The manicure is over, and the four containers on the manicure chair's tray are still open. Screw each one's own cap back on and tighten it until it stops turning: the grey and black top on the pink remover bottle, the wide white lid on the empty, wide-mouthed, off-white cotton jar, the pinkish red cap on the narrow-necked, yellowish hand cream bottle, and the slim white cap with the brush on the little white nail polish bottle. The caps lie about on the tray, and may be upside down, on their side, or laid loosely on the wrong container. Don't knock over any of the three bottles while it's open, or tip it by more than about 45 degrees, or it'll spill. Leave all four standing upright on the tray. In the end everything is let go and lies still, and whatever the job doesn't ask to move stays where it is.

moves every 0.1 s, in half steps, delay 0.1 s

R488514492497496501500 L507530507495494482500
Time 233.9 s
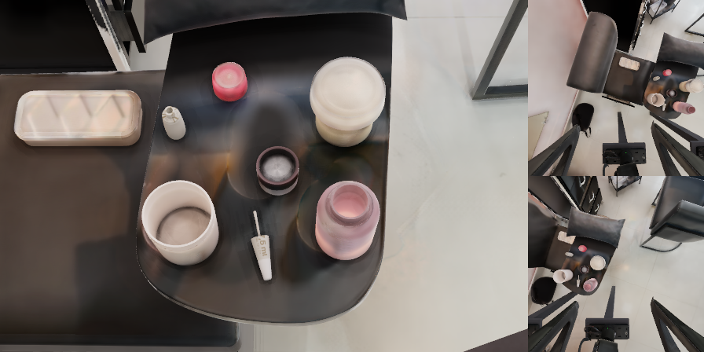C566 R542588340485589542595502531092 L413584295486587546595500530092

R478528483494492498500 L515558514489490466500
R456544476489484498500 L528580523485480442500
R441546476492478497500 L537584527488472427500
R424564474488472497500 L548592529486460412500
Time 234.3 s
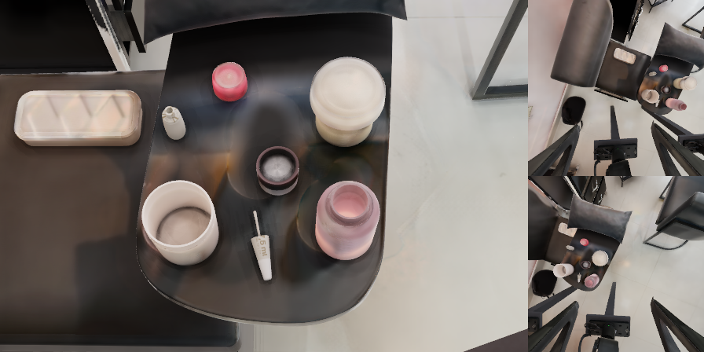C566 R537594338483592535593503537092 L415594297499592538593487535092

R413582472483470494500 L557596533483452401500
R403592466481466492500 L562598540479444393500
R399594465482466491500 L563594546478440390500
R398598462482466488500 L562588548474436390500
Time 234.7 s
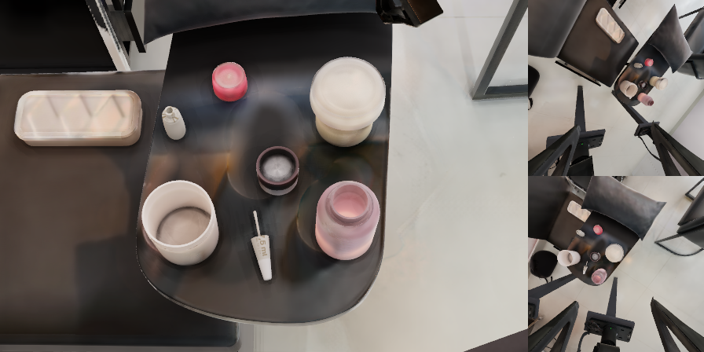C566 R522607333480595523583504556092 L422613301535589529568455558092

R399596461483468486500 L562586548467436390500
R399598461484468485500 L559582548459436390500
R399598461487470484500 L557582549455438390500
R396592466489472483500 L554576549453440393500
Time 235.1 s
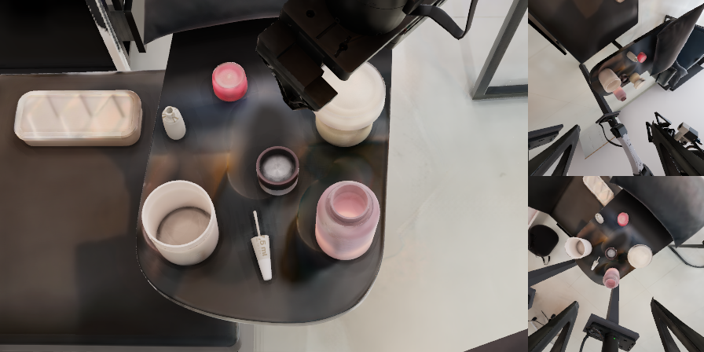C566 R504623326483598510569505572092 L432632306568568527519448583092

R391584470493474486500 L549574549449442395500
R391584470494478484500 L543560547451450403500
R389580473497480486500 L537548546452456412500
R397572476499482487500 L530530546462464430500
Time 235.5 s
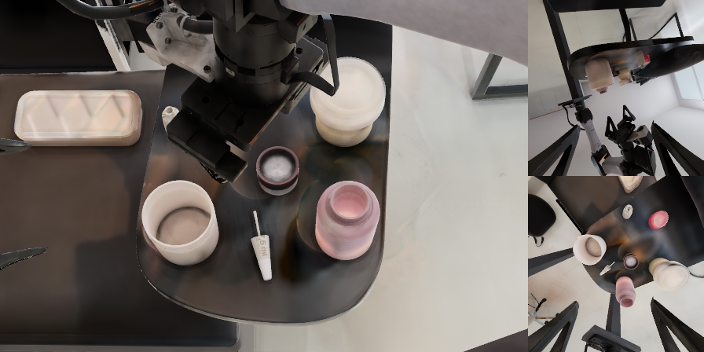C566 R486640320492600501555503583092 L439649311586538533475475594092

R408568476499486487500 L523520541469470442500
R427554481499490490500 L514502530481480459500
R439544484500492493500 L505494522489486473500
R459524493 L500488519497490486500
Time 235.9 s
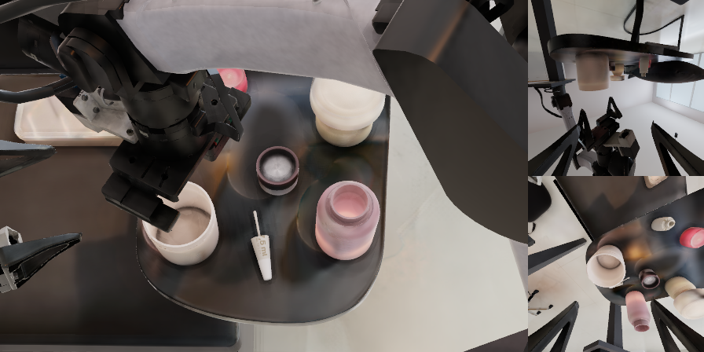C566 R473652315501600497547502588092 L442654315589522539460498592092

R475508498 L499486516499494490500
R486498503 L500488514500496493500
R485496505 L501490513500496493500
R486496503 L500492512502496494500
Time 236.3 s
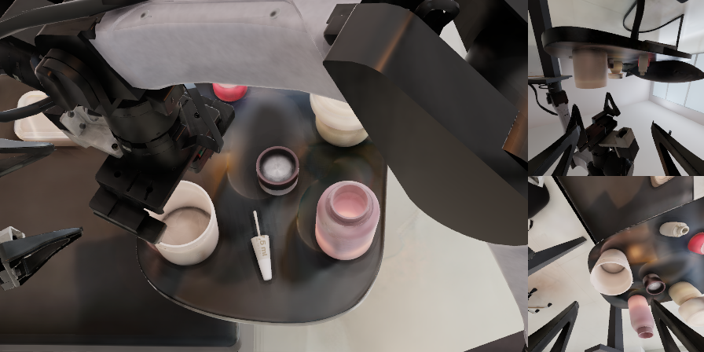C566 R471654314503600497546501589092 L442653316589519541458501591092

R486496503 L498494511
R490498501 L497498508
R493500500
R497502501
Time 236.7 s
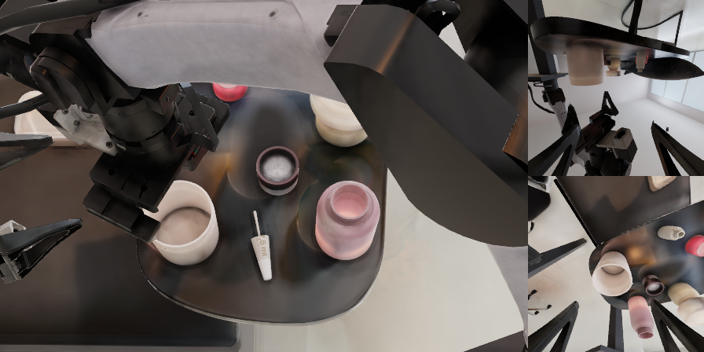C566 R469654314502600498546501589092 L442652317589517543456501590092

hold
hold
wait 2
R504530493499500494500
R510556485498500492500
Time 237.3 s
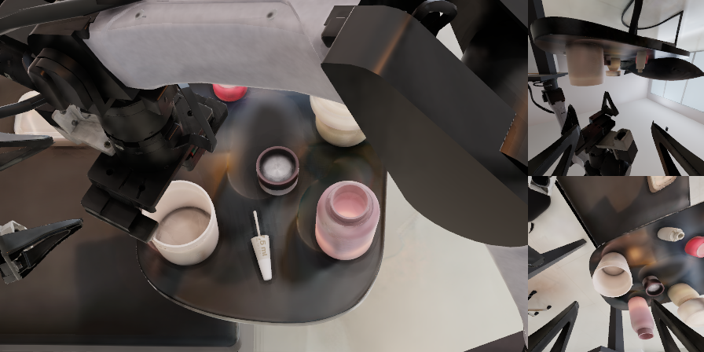C566 R469654314502600499546501589092 L442652317589517543456501590092

R512572482497500491500
R519574481495500492500
R515556488496500495500
R514542493
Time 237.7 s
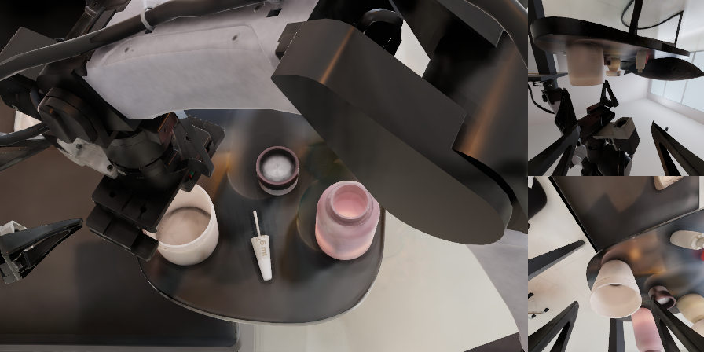C566 R468664313502600499546500589092 L442652317589517543456501590092

R508520495498500499500
R505504496500500500500
R508498495
R509498494
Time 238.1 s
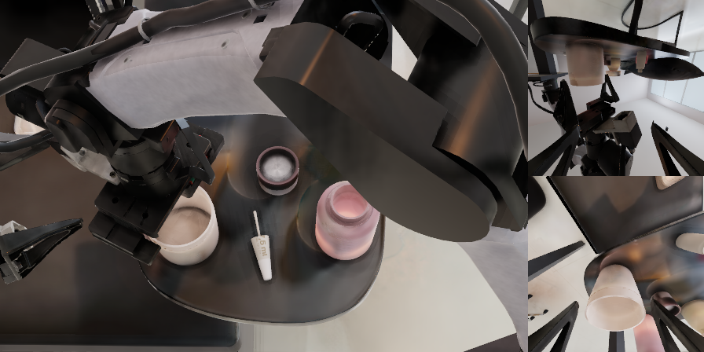C566 R467666313502600499546500589092 L442652317589517543456501590092

R509498494
R509498494
R508498495
R510498495
R508498495
R508498495
R504496498
R503496499
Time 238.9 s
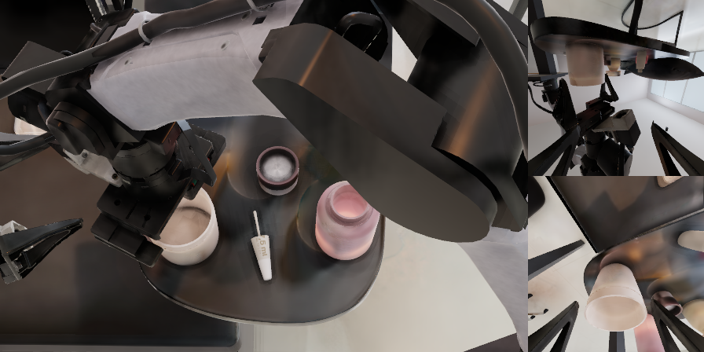C566 R468667313502600499546500589092 L442652317589517543456501590092

R500494500
R500494500
R499494502
R499494502
R497492501
R497492501
R497494501
hold
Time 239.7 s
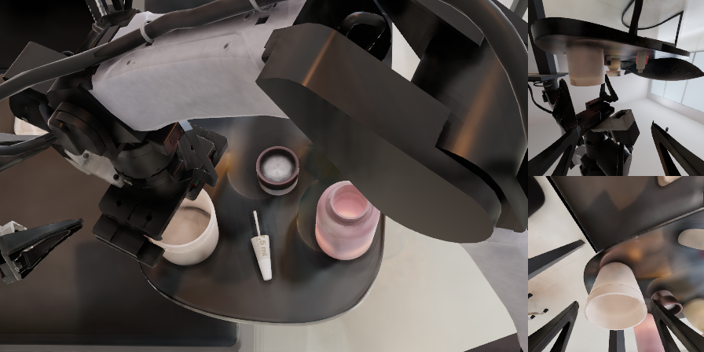C566 R468666313502600499546500589092 L442652317589517543457501590092

hold
hold
R500500500500500500495
R500500500500500500495
R500500500500500500494
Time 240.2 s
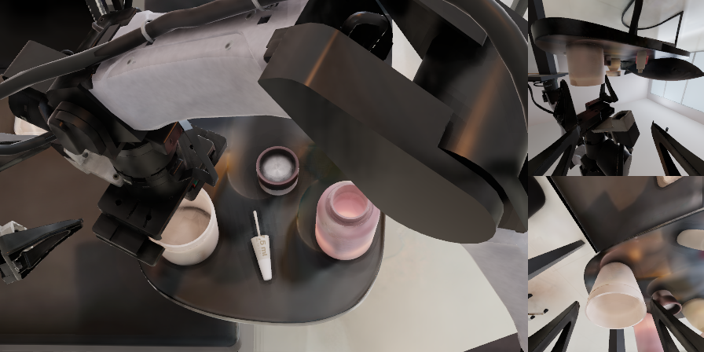C566 R468666313502600499546500589088 L442652317589517543457501590092

R500500500500500500494
R500500500500500500494
R500500500500500500494
R500500500500500500494
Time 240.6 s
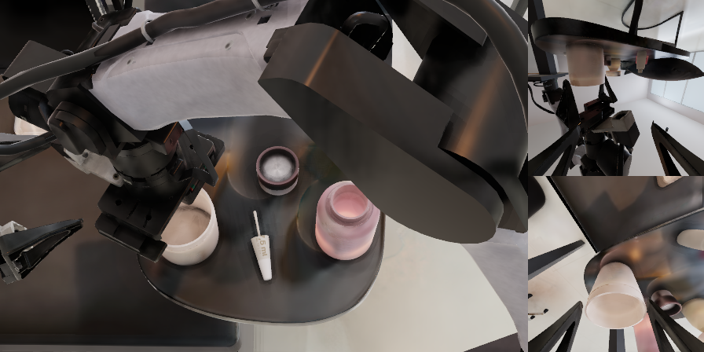C566 R468666313502600499546500589080 L442652317589517543457501590092

R500500500500500500494
R500500500500500500494
R500500500500500500494
R500500500500500500494
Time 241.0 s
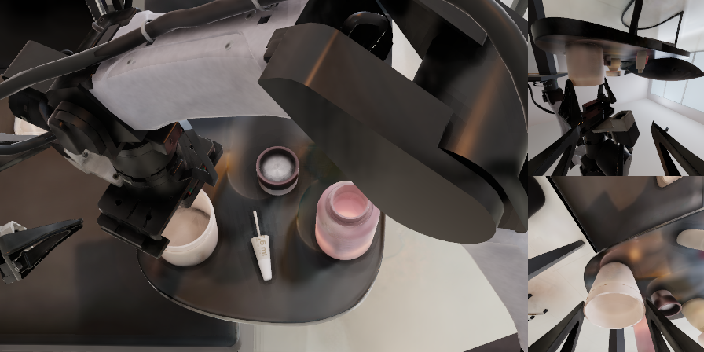C566 R468666313502600499546500589073 L442652317589517543457501590092

R500500500500500500495
R500500500500500500495
R492474505502502504507
R483450508503504507500
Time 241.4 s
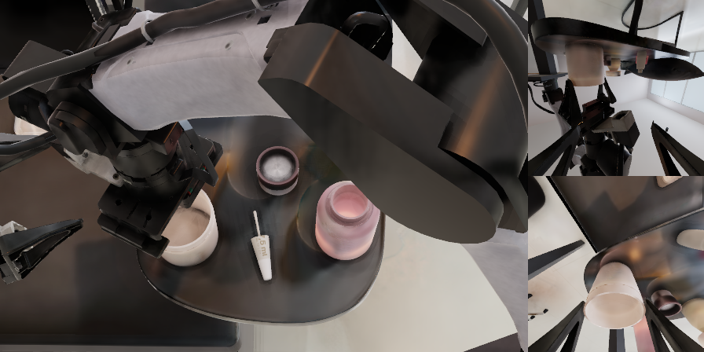C566 R468666313502600499546500589073 L442652317589517543457501590092

R473432511503526507500
R459424519503548509500
R455428518503576507500
R456432517502596504500
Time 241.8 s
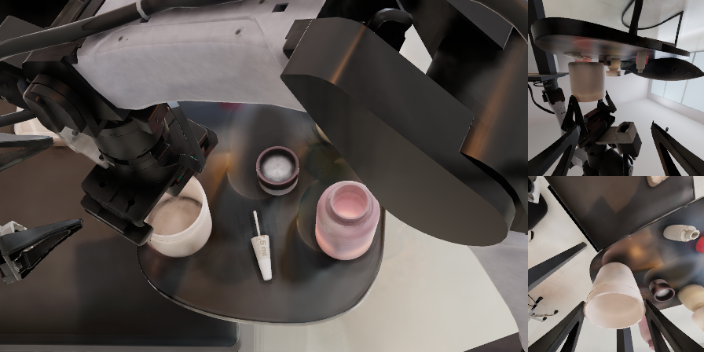C566 R466656314503600499561499579073 L442652317589517543457501590092

R457440515501602503500
R461454513500602500500
R472474510498588499500
R477488506498574499500
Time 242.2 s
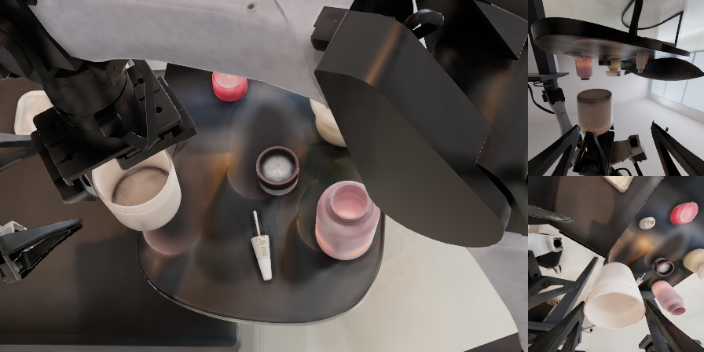C566 R461643315500600500588500547073 L442652317589517543457501590092

R485502505497548498500
R488512504498528496500
R491522503498514496500
R491524503496508495500
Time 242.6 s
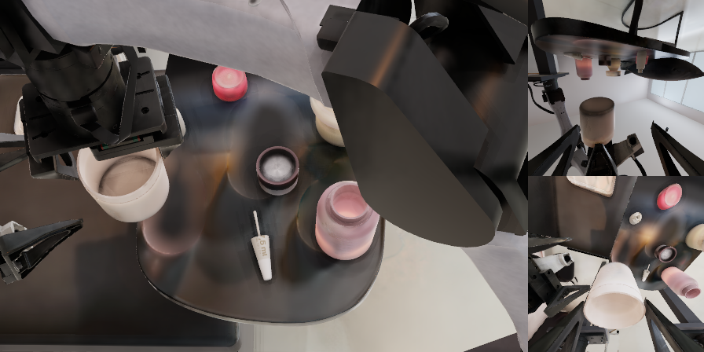C566 R460640315499600500597501525073 L442652317589517543457501590092

R493524503496504495500
R492524505
R494520501
R496510502
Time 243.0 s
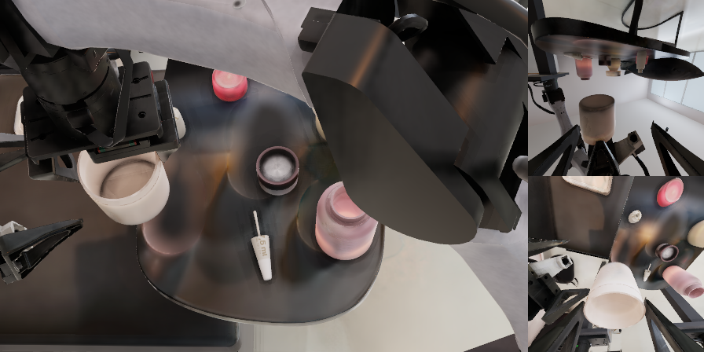C566 R459643316502600499597499523073 L442652317589517543457501590092

R496502502
R497498501
hold
hold
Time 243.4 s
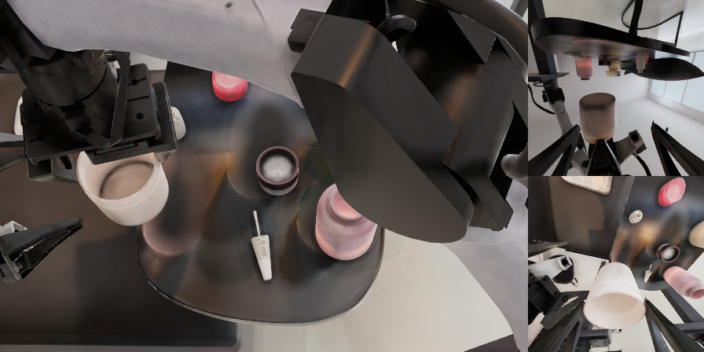C566 R459643316501600499597499523073 L443652317589517542457501590092

hold
L517498489500504500500
L534494481500508500500
L557496478497516501500
L571498479499522502500
L571496494502526501500
L565496507503526502500
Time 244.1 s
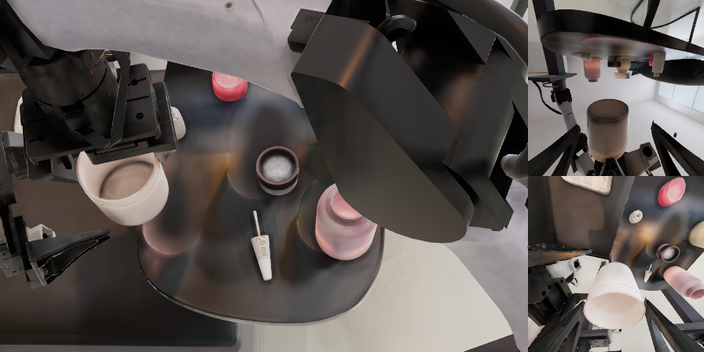C566 R459643316501600499597499523073 L451654315593517533466503594092

L551494509503520502500
L541498507500516500500
L523498498498508499500
L510496495
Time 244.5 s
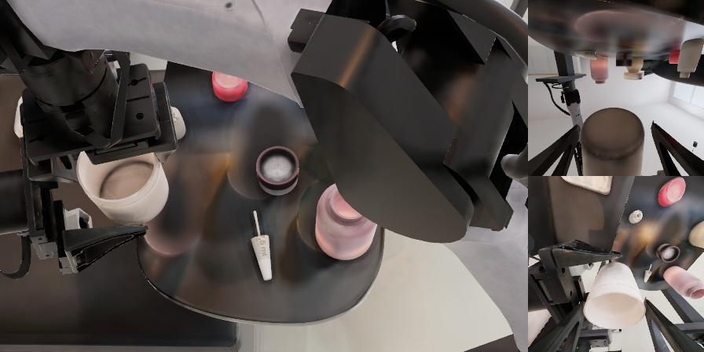C566 R459643316501600499597499523073 L460653317596517522478500597092

L502496494
L502496494
L502496494
L502496494
L502496494
L502496494
L502496494
L502496494
L501496496
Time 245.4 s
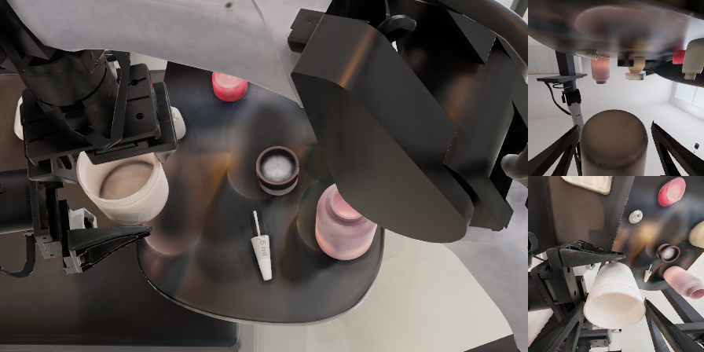C566 R459643316501600499597499523073 L461653316596517521478501598092

L498494499
L498494499
L499496502
L499496502
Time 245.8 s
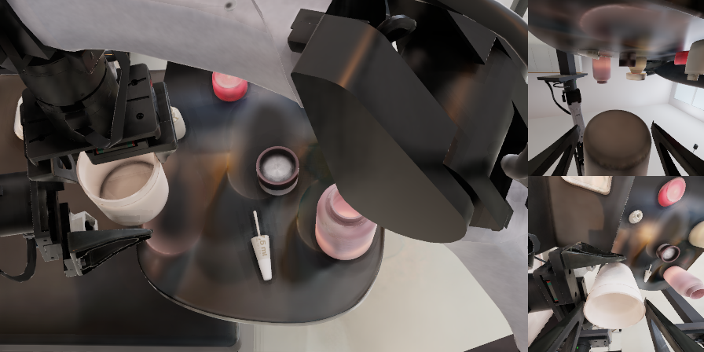C566 R459643316501600499597499523073 L461653316596517521479502598092

L499496502
L499496502
L498496503
L499496502
hold
L499498502500500500460
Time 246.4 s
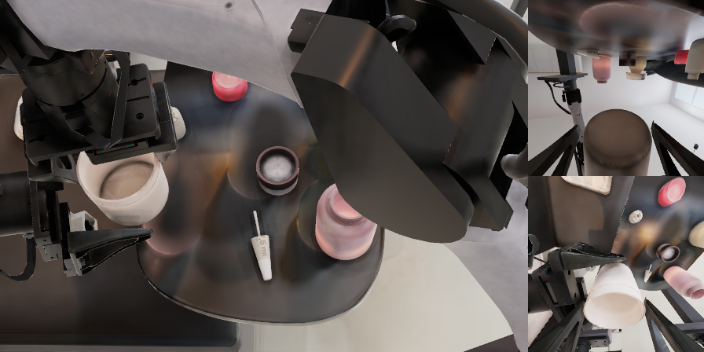C566 R459643316501600499597499523073 L461653316596517521479501598092

L499500502500500500460
L500500500500500500460
L500500500500500500460
L500500500498500499460
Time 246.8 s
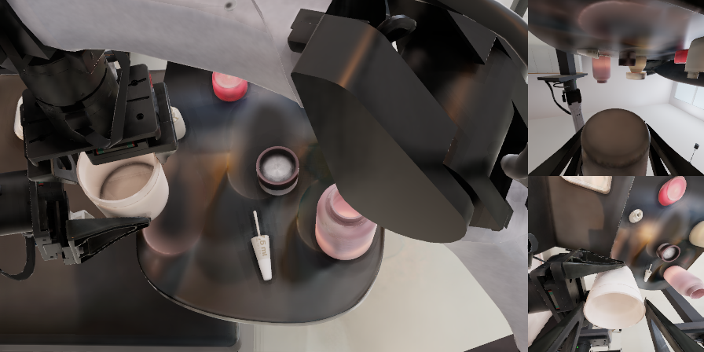C566 R459643316501600499597499523073 L461652316596517521479501598070

L500500500498500499460
hold
hold
hold
hold
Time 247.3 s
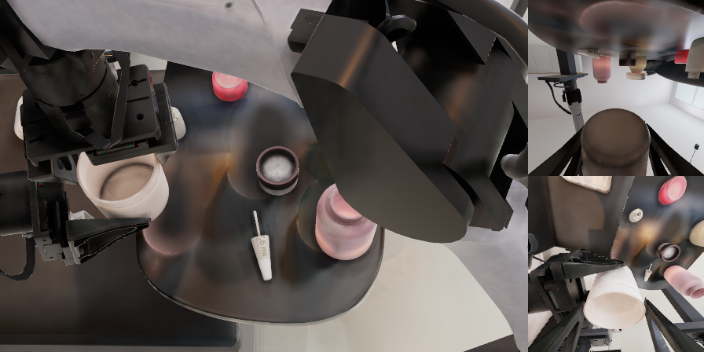C566 R459643315501600498597499522073 L461652316596517521479501598070

R500500500500500500514
R500500500501500498513
R502500501501500498507 L499502504
L499502504
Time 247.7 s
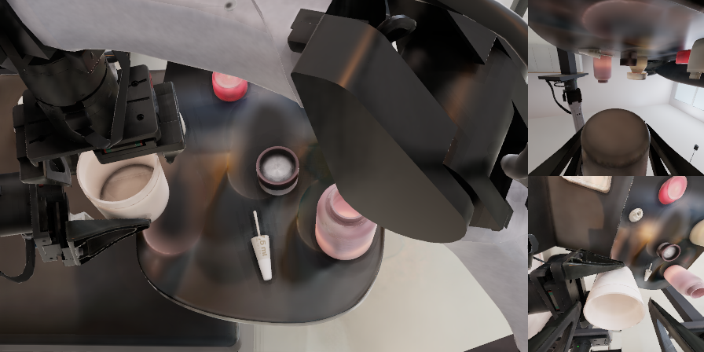C566 R459643315501600498597499522086 L461652315596517520479502598070

L499502504
L498502503
R494482506503500502500 L498502503
R488462507
R489420510505498508500
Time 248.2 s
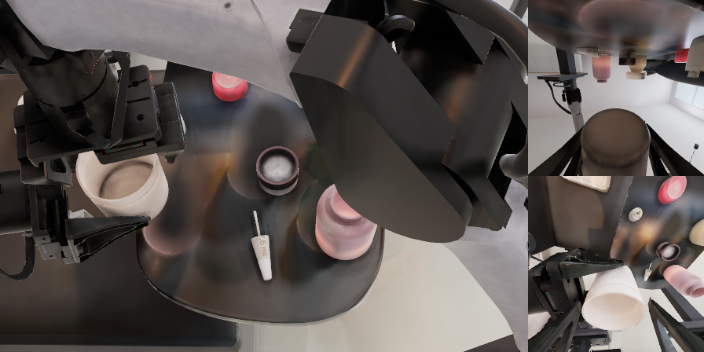C566 R459641315503600498597498522086 L461652316596517521479501598070

R492388512507496512500
R547418523503474507500
R596460536498452499500
R629502558498434496500
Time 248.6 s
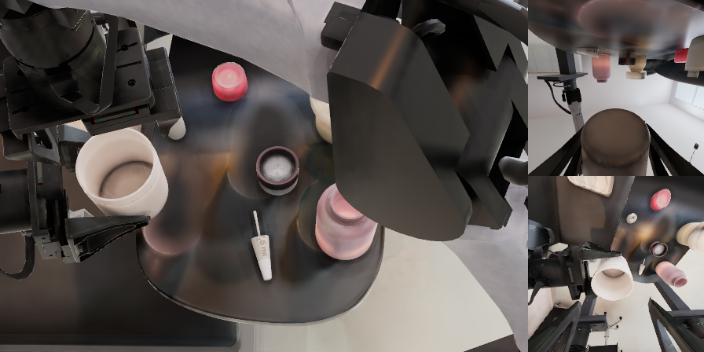C566 R462632316503600497596498528086 L461652316596517521479501598070

R625514576501422506500
R614516581506414513500
R615514580507408512500
R620516576506408509500
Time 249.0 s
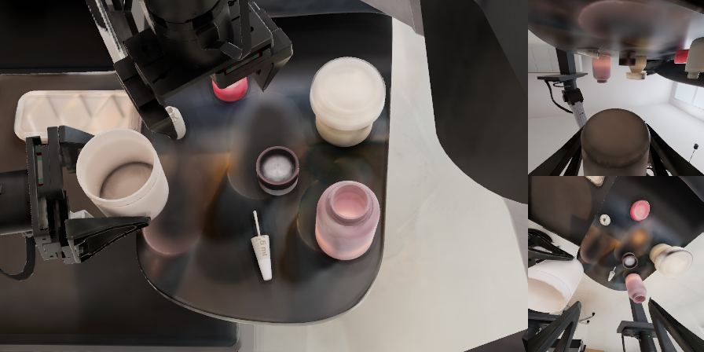C566 R484639329505600495583499556086 L461652316596517521479502598070

R622520572505408508500
R614532560504416505500
R602542552502422504500
R569538538504438505500
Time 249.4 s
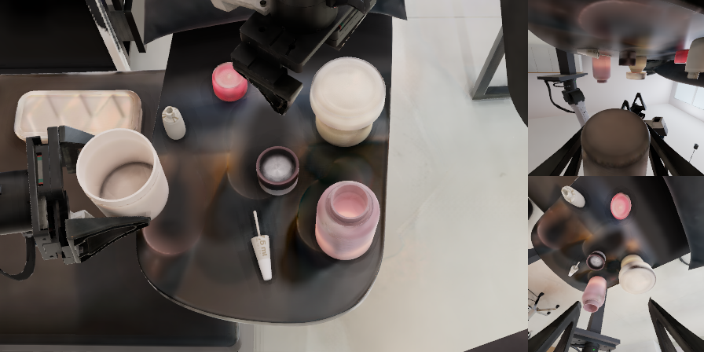C566 R504648341504600495557502582086 L461652316596517521479502598070

R541534529506452506500
R517518514504468505500
R506506502502480504500
R503500499501490503500
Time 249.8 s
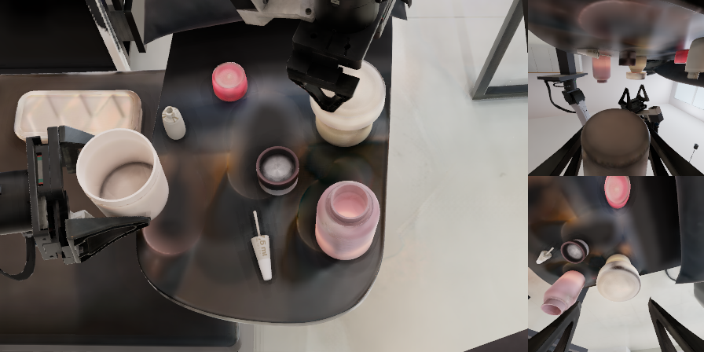C566 R511653346503600498537501593086 L461652316596517521479502598070

hold
R502496501
R502496501
R500496500
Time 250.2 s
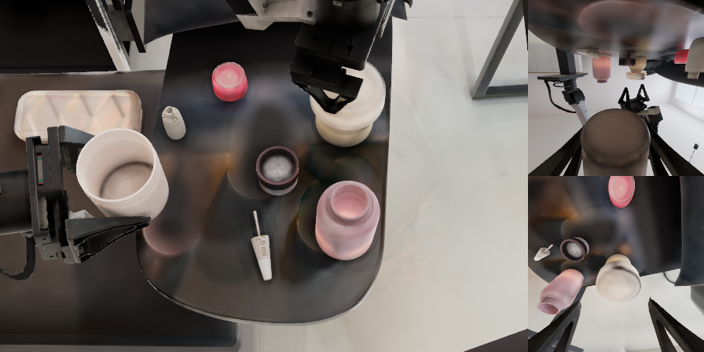C566 R511654346503600498534501594086 L461652316596517521479502598070

R499496502
R497494501
R497494501
R497494501
R497494501
R497494501
R505516496498500499506
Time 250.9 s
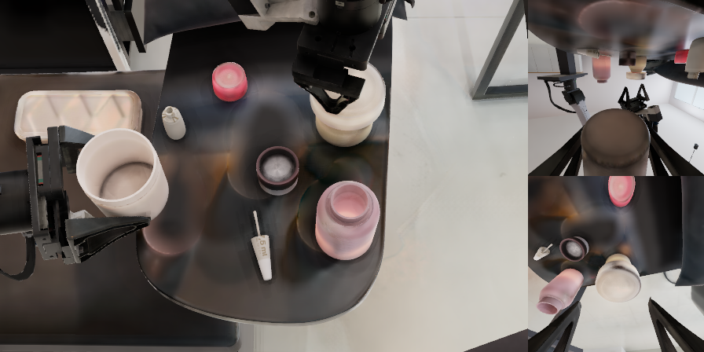C566 R511654346503600497534502594086 L461652316596517521479502598070

R514536490495500497506
R515544491
R514542497497500498500
R507546500
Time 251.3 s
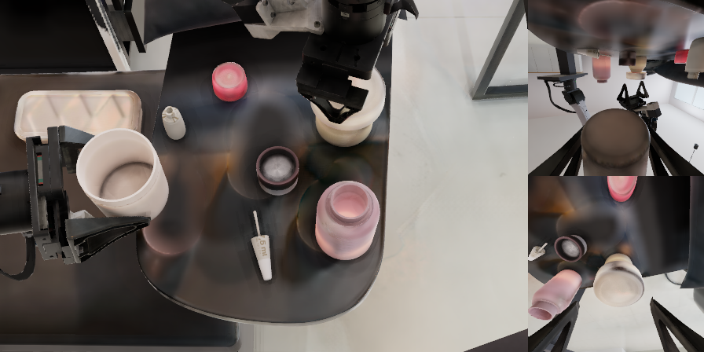C566 R513657346502600498535501594090 L461652316596517521479502598070

R507552493493500496500
R507552490491500496500
R505550489491500496500
R502530497497500498500
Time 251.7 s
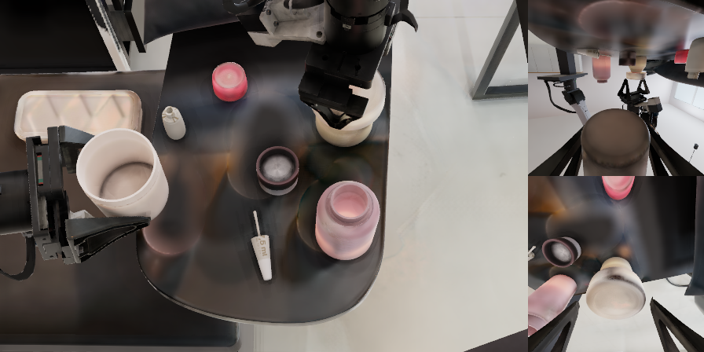C566 R513662346501600499535501594090 L461652316596517521479502598070

R498514503498498499500
R499510502
R499510502
R499510502
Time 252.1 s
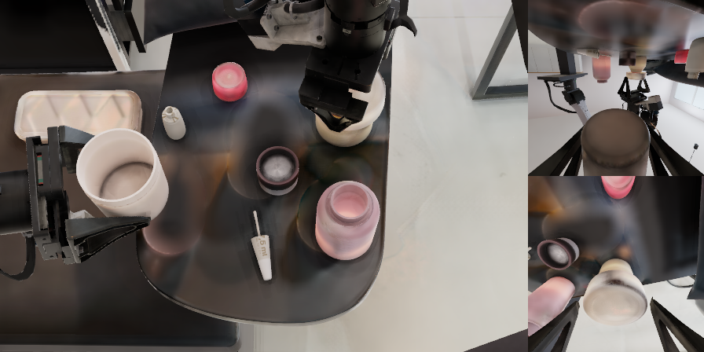C566 R513663346501600499535500594090 L461652316596517521479502598070

R499510502
R499510502
R499510502
R499508502
R499506502
hold
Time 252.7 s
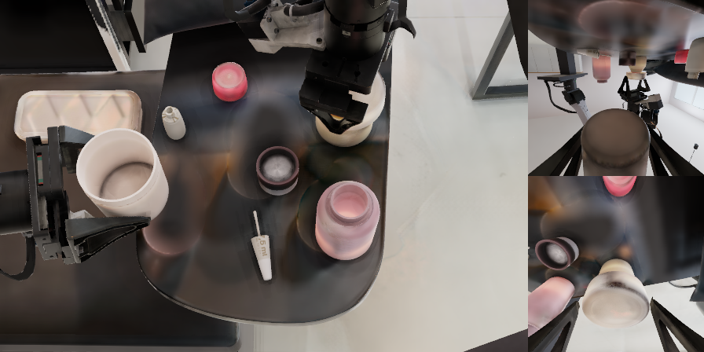C566 R513664346501600498534501594090 L461652316596517521479502598070

hold
hold
hold
hold
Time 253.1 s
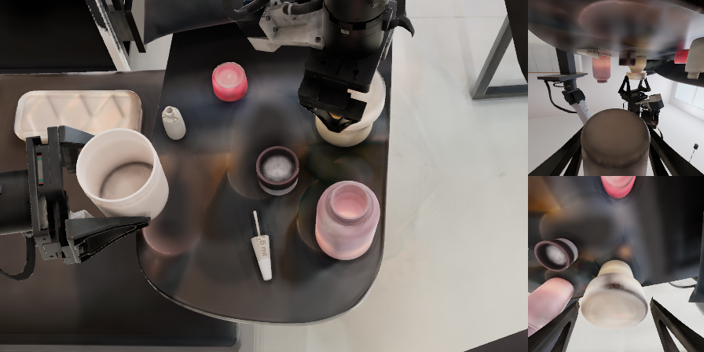C566 R513664347501600498534501594090 L461652316596517521479502598070

hold
R500500500500500500495
R500500500500500500495
R500500500500500500494
R500500500500500500494
R500500500500500500494
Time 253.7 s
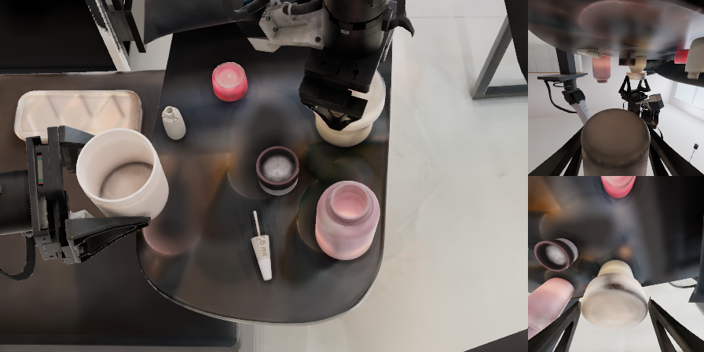C566 R513664347501600498534501594084 L461652316596517521479502598070

R500500500500500500494
R500500500500500500494
R500500500500500500495
R500500500500500500495
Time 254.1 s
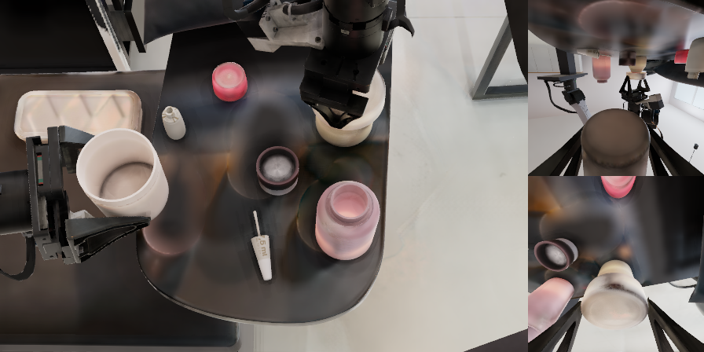C566 R513664347501600498534501594080 L461652316596517521479502598070

R495474508503500502507
R492448516508500503500
R490420515509498504500
R490400508509498504500
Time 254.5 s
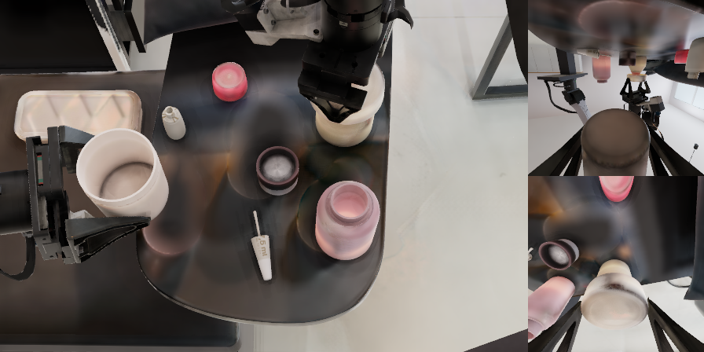C566 R512662347502600498534502594080 L461652316596517521479502598070

R467380493511470505500
R441372481513444506500
R410402458507410504500
R395438441503386502500
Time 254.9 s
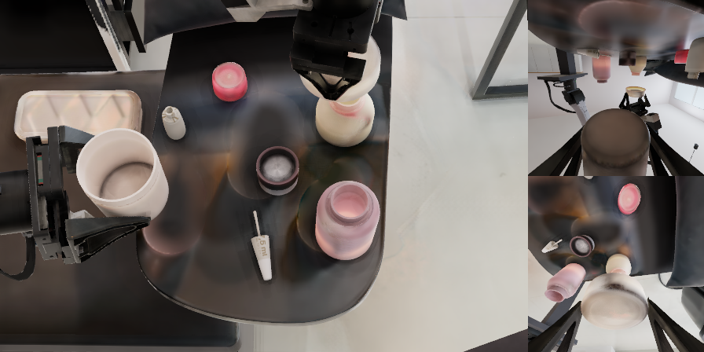C566 R508646345502600497519502598080 L461652316596517521479502598070

R387452436502374501500
R387452436503368502500
R383452441503368502500
R386456437502366501500
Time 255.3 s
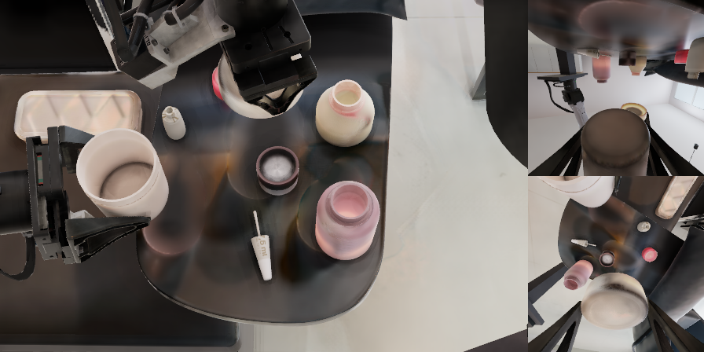C566 R488637335502600499457501590080 L461652316596517521479502598070

R385460435502368501500
R388462434502368501500
R402474438500380500500
R414488442501392498500
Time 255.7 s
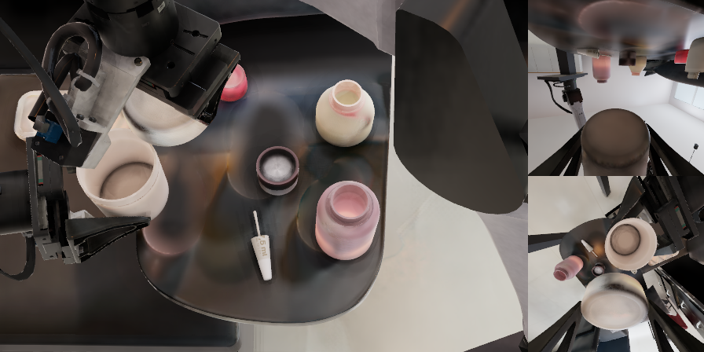C566 R469629325501600500410501544080 L461652316596517521479502598070

R442510457501420498500
R463526469501442498500
R487520484501466498500
R497512491501482498500
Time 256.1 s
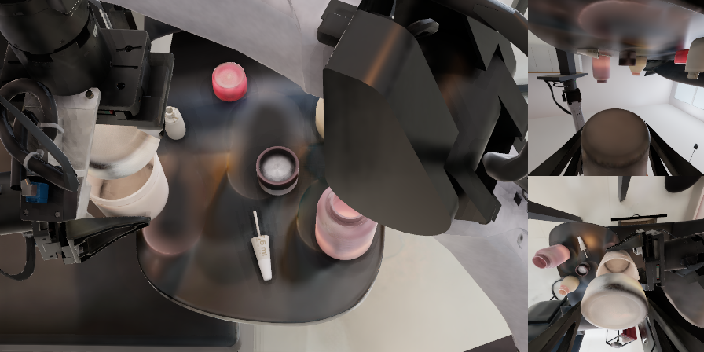C566 R459630318501600500400501506080 L461652316596517521479502598070

R502510489499490497500
R502510489499494497500
R502510489
R502510489
